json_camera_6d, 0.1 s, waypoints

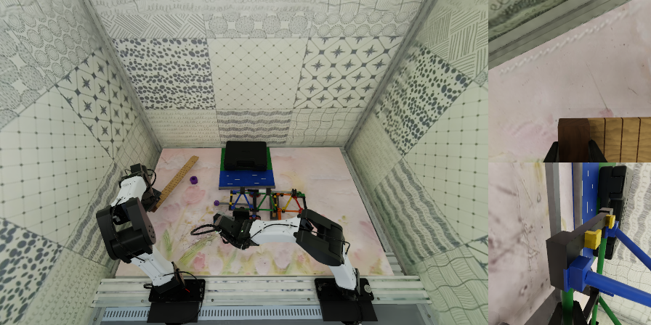R -9 212 864, 5 -34 94, 2 -94 -34, 8. L -419 201 869, -21 58 79, 39 -69 61, 23. Camera 877, -1 -64 -77
{"right": {"position": [-0.009, 0.212, 0.864], "rotation": [-0.999, -0.031, 0.037, 0.017, -0.941, -0.338], "gripper": 0.008}, "left": {"position": [-0.419, 0.201, 0.869], "rotation": [-0.896, -0.436, 0.081, 0.391, -0.692, 0.607], "gripper": 0.023}}

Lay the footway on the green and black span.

{"right": {"position": [-0.008, 0.212, 0.865], "rotation": [-0.999, -0.030, 0.039, 0.015, -0.941, -0.338], "gripper": 0.000}, "left": {"position": [-0.417, 0.188, 0.849], "rotation": [-0.770, -0.610, 0.188, 0.610, -0.616, 0.499], "gripper": 0.000}}
